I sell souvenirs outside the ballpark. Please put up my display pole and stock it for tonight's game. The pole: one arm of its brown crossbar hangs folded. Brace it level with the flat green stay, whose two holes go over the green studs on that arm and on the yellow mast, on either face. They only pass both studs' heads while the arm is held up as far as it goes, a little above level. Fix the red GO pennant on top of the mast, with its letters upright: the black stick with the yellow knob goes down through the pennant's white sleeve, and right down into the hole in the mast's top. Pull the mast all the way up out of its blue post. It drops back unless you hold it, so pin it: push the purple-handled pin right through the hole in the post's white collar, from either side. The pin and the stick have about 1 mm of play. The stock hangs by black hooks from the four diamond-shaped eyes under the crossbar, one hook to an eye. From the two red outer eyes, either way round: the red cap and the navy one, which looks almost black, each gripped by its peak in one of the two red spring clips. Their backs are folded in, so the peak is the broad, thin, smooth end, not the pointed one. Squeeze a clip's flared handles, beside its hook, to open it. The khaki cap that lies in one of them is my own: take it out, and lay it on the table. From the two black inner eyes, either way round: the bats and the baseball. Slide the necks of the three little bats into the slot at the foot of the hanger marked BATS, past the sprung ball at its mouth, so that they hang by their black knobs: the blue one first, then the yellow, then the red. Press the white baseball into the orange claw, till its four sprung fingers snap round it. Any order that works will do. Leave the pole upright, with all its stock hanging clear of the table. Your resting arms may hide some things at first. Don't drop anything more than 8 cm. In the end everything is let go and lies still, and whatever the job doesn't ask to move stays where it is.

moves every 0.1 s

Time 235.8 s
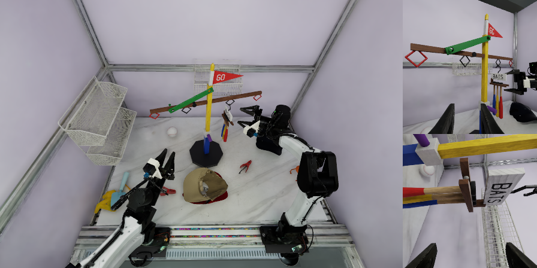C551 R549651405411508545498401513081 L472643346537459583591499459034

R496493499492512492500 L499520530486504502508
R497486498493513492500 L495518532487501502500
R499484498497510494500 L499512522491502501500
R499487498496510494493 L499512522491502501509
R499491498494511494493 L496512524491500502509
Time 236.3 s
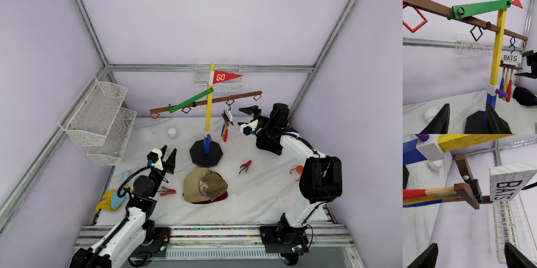C551 R549652405419521554493404527076 L469653357537476590592495461046

R498490498492512494500 L492515531489498502505
R497486497496509495500 L495512525491499502500
R499484496496509495500 L495515525490499503508
R501486496494510495500 L493517526490499504508
R501487495493512494500 L491518532489497505500
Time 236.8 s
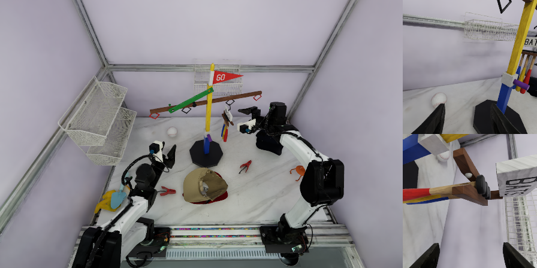C551 R549654405428534560490409539075 L465663368533493594594493467055

R500485494495510495500 L493516527491498505500
R503486493494510495495 L494517526490498505509
R506487492493511495495 L492518529489498505509
R507488492492512494500 L491522534487497505500
R504487492494510496500 L493518526489498504500
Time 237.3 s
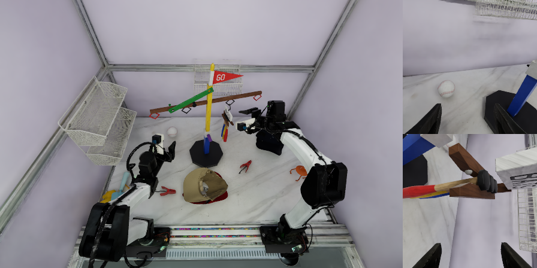C551 R551655404438547563489415551070 L462672380529510595596492472064

R506487490494510495500 L492519525489497505507
R509489489493511495500 L489520528488496505507
R512490488492512494500 L485523535486494506500
R508487489495509496500 L487519526489495505500
R514489488495510495495 L488521526487494505507
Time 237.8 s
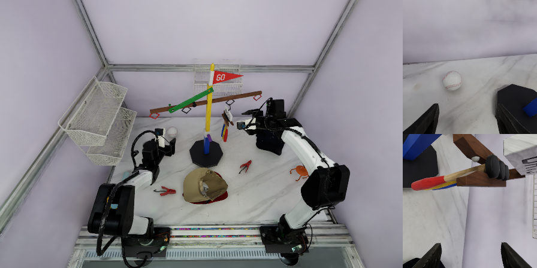C551 R555657401450559564490423563069 L459680390524526594597492477071

R521491488493511495495 L488523529486494506507
R526491488493512494500 L487525534484494506500
R528491485492513494500 L486528535482494506507
R531494482490514493500 L485531534480494507507
R529495481490514493500 L486530531481494507500
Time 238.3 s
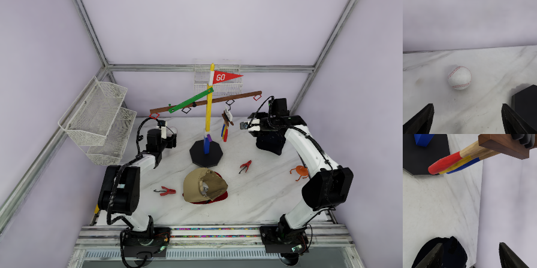C551 R563659397464571560493434574065 L456687404516544588599494485083

R531496480490514493494 L487529531481494507507
R534499478489514493494 L487529532481494506507
R534499478490513493500 L487526532482494506500
R536499477490513492500 L489529531487496505500
R536499476490512492500 L491532530490497504500
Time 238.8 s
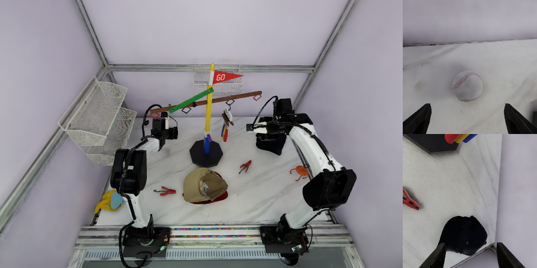C551 R575664390480583551500448585060 L454695418509559580600497491089

R536498476490512492500 L493534530493498503500
R538501475490512492494 L497526518495499502500
R538504475489512492495 L500515506497500502500
R536505477489511493500 L502505498
R537506476488512492500 L502503499
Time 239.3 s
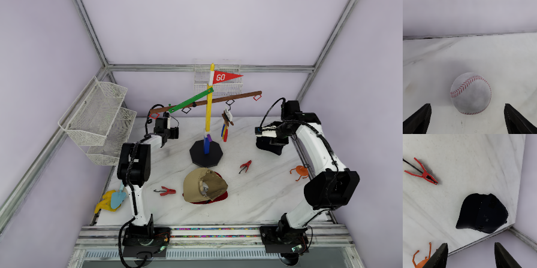C551 R590668383495592540510461592055 L454703423507563577600498492089

R538507475487512492500 L500503499
R535506477488511492500 L500503499
R537509477487511492494 L501503499
R538511477486511492494 L501503499
R535511479487510492500 L501503499
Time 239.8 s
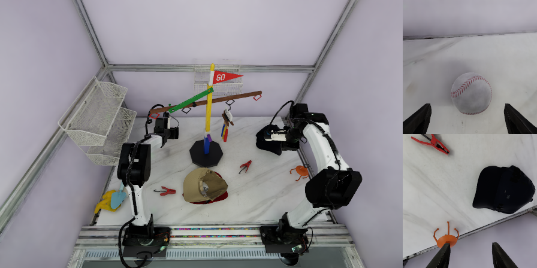C551 R604672375507597525521474594049 L454703423507563577600498493089

R536511479486511492500 L501503499
R537511478486511492500 L500502499
R535510480487510493500
R536511479487510493495
R534510480487510493495
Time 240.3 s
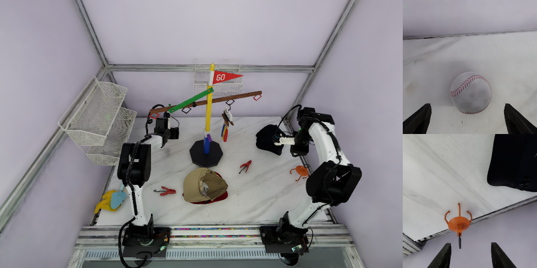C551 R618677369517598509533486593046 L454703423507563577600499492089

R531510481488509494500
R522506486491506495500
R517505488492504496500
R515505489493504497500
R515506488492504497500
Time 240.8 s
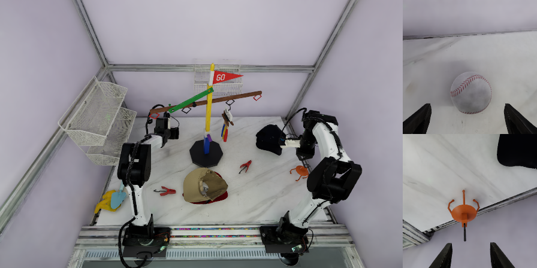C551 R627681365521598499541492591045 L454703423507563577600499492089

R514506489493503497500
R511505490493502498500
R509504490494502498500
R508505490494502499500
R508505490494501499500
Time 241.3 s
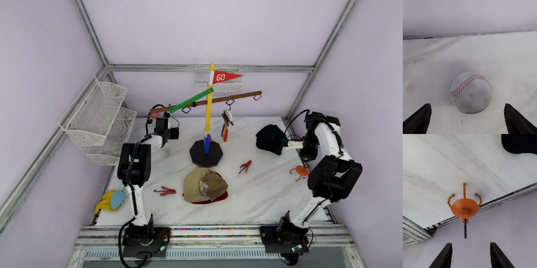C551 R631682363523597495544494590045 L454703423507563577600499492089

R508506490493501499500
R506506491493501499500
R503505492494500499500
R501502492495499499500
R501501493496499499500
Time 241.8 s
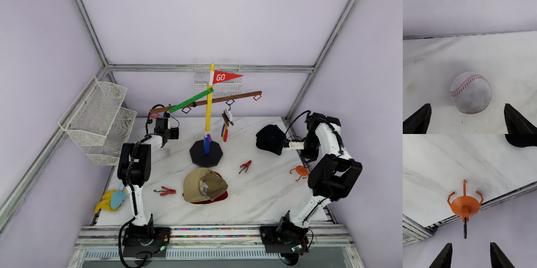C551 R633684363524597493545495589045 L454703423507563577600499492089

R500501493496499499500
R500501493496499500500
R500501493496499500500
R499501494496499500500
R500501496
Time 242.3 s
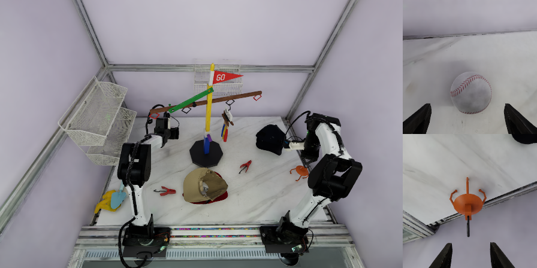C551 R633683361524597491545497589045 L454703423507563577600499492089

R500501498
hold
hold
hold
hold
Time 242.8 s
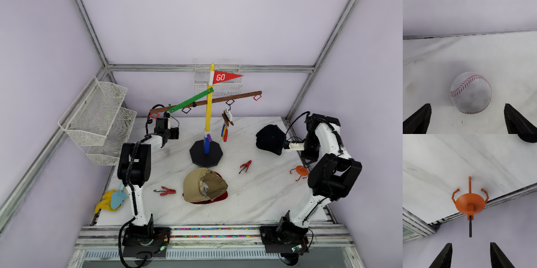C551 R633684361524596489545499589045 L454703423507563577600499492089

hold
R503511504503499499500 L506510511502501499500
R506522508505497499500 L511519521505501499500
R507521508506497499500 L510517522505501499500
R509518508507498498500 L510513526505501499500
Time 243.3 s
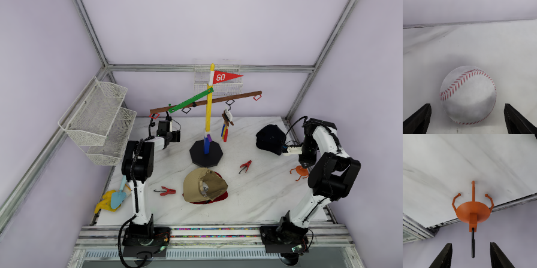C551 R633691360524596488543501590045 L456714424507566575600499491089

R509517508508499498500 L507502531506501499500
R508522505506500499500 L505492532508500499500
R508522503505500499500 L504494524507500499500
R508518505505500499500 L503496511503500499500
R507517504505500499500 L501496504501500500500
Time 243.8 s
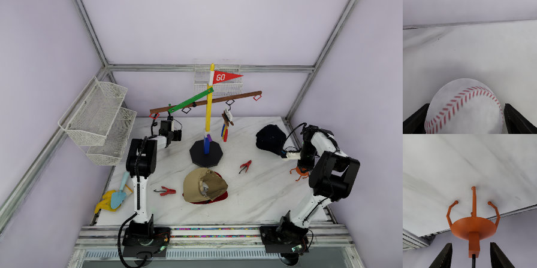C551 R635701358524596488543501590045 L456717430507565576600499491089

R506513503504500499500 L501493505
R504511501 L501492505
R503502503503502500500 L501492505
R502496504503503500500 L501491505
R502495503503503500493 L501491506502500499493
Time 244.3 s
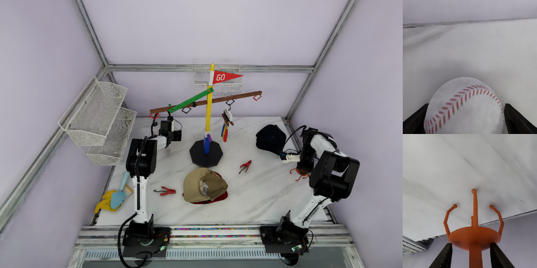C551 R636704358524596488543500590043 L456717430507565575600499491088

R502495503503503500493 L501491506502500499493
R501495503503503500486 L501491506502500499486
R501495503502503500486 L501493505502500500486
R501495503502503500486 L501497502501500500486
R501497504503502500486 L500499500500500500486
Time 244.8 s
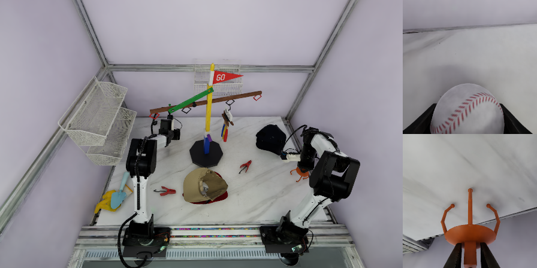C551 R637703358524596488544500590020 L456715431507564576600499491072

R500498503502502500487 L501499500501500500493
R500498502502501500490 L501499500500500500493
R500498502502501500492 L501499500500500500493
R500498502501500500495
R500498502501500500495
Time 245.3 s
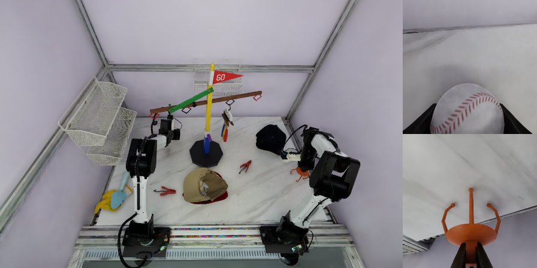C551 R637703358524596489545499589011 L456715431507564576600499491072

R498484498500500500490 L501489498499500500490
R496469492498500501490 L500479496497500500490
R498464496499500500490 L501467498499500500490
R499465499501499500490 L501455500502500499490
R499477497 L501456503505500499490
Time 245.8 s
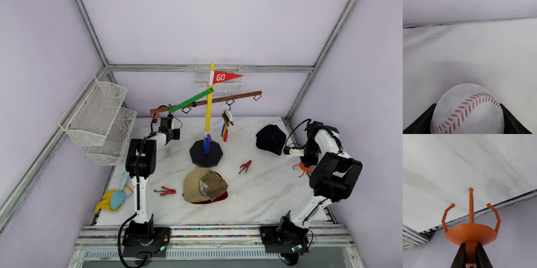C551 R638694360525596491545497589011 L456714429507569572600499491071

R498488494 L501458506507500499490
R497494493 L501465506507500499490
R497495495 L500471505506500499490
R498495496 L501472505506500499490
R499495497 L500471506507500499490
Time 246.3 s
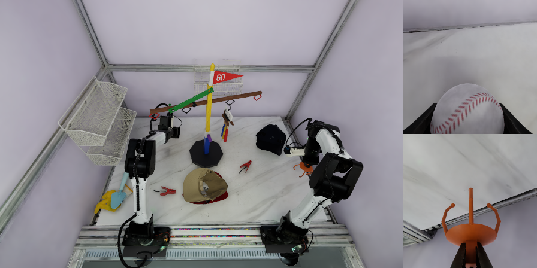C551 R637693359524597489546499589012 L456711429507569572600499491071

R499496498 L500472506507500499490
R499496498 L500478506506500499490
R500498499 L500487505504500500490
L500497503
L500503501
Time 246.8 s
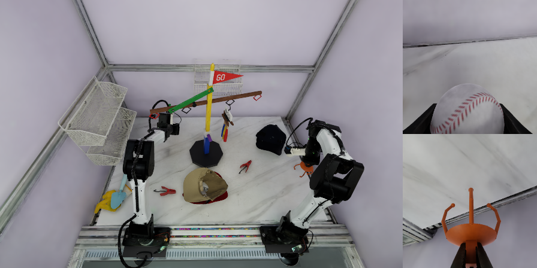C551 R637691358524597490545498589012 L456703431507564576600499491071

L500504500
L500504500
L500504500
L500505500
L500505499
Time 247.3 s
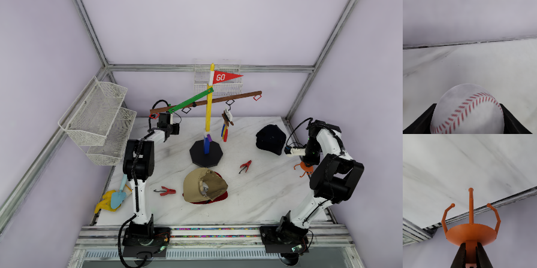C551 R637691358524597490545498589012 L456703431507564577600499491071

L500505499
L500505499
L500505499
L500505499
L500505499
L500505499
L500505499
L500505499
L500505499
L500505499
L500505499
L500505499
L500504499
L500504499
L500503499
L500502499
L500502499
hold
R487503495499506500490 L502502484501502500490
R474506490499512501490 L504502470502504500490
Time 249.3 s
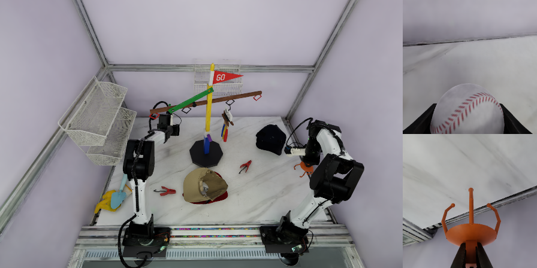C551 R636692358524597489547498588011 L456708428507566575600499491071

R463508484498517502490 L505498457502506500490
R468504486499513501490 L506476475507505500490
R472498486500515501490 L506459483511505499490
R475496486501518500490 L505462479510504499490
R471497484500520500490 L503473465506504500490
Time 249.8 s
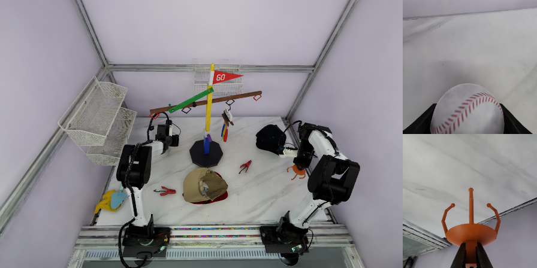C551 R626694355521597485561500580012 L457710413510567573599499487071

R475497485499516500490 L502478472504503500490
R475497485499516501490 L502479473505503500490
R474497484499518501490 L502479471505503500490
R470497482498519501490 L502482462504504500490
R474497484498516500490 L503480472504504500490
